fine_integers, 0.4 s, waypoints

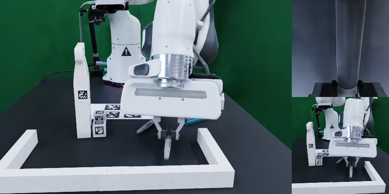R 552 70 39, 33 -8 -94, 23 97 0, 12. Camera 1059 -27 279, -95 9 -30, 10 100 1
55210,7006,3945,3200,27773,-583,1161

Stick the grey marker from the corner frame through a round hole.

51227,5936,9005,9422,26444,-1704,642
